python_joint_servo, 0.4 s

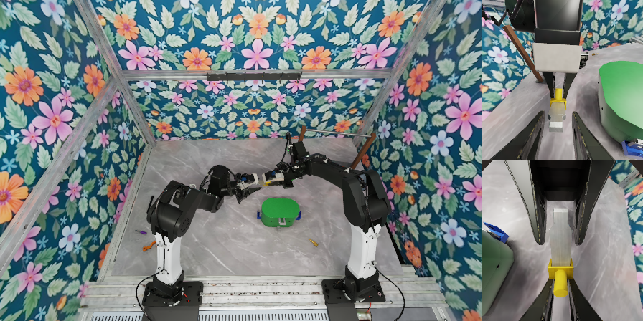R joints 18 117 84 -33 -41 -83, 403 -55 91, 8 71 -70, 92 22 32, 19. L joints -24 115 51 46 47 31, 379 -2 118, 28 -94 -21, -93 -21 -30, 38. Camera -114 71 888, 63 0 -78, -2 -100 -1
right.servo_j([0.322, 2.038, 1.467, -0.570, -0.714, -1.454])
right.gripper.move(0.019)
left.servo_j([-0.416, 1.999, 0.891, 0.808, 0.826, 0.541])
left.gripper.move(0.038)

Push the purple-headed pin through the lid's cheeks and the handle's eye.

right.servo_j([0.322, 2.038, 1.467, -0.570, -0.715, -1.454])
right.gripper.move(0.000)
left.servo_j([-0.337, 1.829, 0.640, 0.916, 0.746, 0.428])
